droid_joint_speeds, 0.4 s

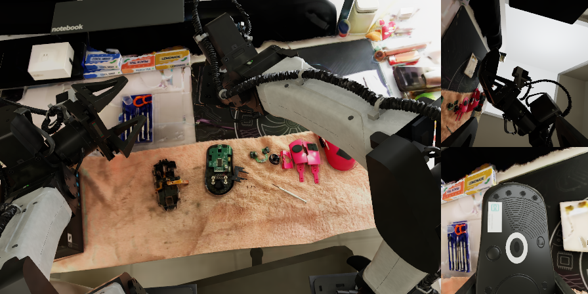R joints 32 103 74 -28 2 42, 385 32 102, 47 26 -84, -8 -94 -34, 62. L joints 24 74 30 23 72 -84, 324 179 193, 65 -75 -11, 27 9 96, 85. Camera 5 12 692, 41 4 -91, -7 -100 -7

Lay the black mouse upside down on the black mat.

[0.16, 0.33, 0.17, -0.07, 0.44, -0.19, 0.40, 0.00, 0.00, 0.00, 0.04, 0.01, -0.01, 0.09]
